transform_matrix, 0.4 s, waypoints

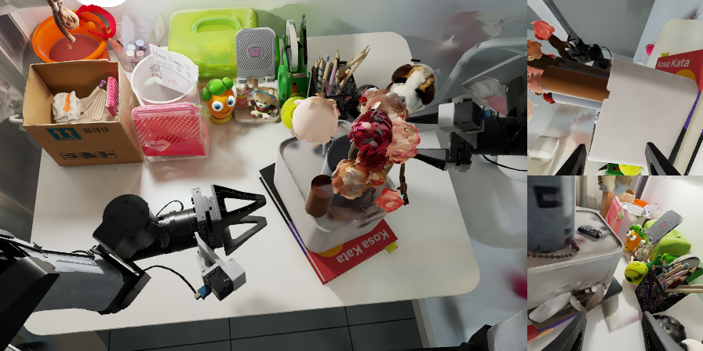R 358 -250 153, 23 92 -33, 96 -15 24, 53. L 240 -2 144, 21 -98 -3, -26 -2 -96, 54. Camera 42 4 728, 40 -3 -91, -4 -100 1
right matrix: -0.172 0.958 0.232 0.358 0.372 -0.155 0.915 -0.250 0.912 0.243 -0.329 0.153; gripper: 0.053
left matrix: -0.941 -0.264 0.211 0.240 -0.213 -0.023 -0.977 -0.002 0.263 -0.964 -0.034 0.144; gripper: 0.054

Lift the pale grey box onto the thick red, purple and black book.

right matrix: -0.205 0.933 0.297 0.359 0.451 -0.179 0.874 -0.268 0.869 0.313 -0.384 0.157; gripper: 0.095
left matrix: -0.946 -0.231 0.226 0.239 -0.223 -0.040 -0.974 0.011 0.234 -0.972 -0.014 0.151; gripper: 0.095
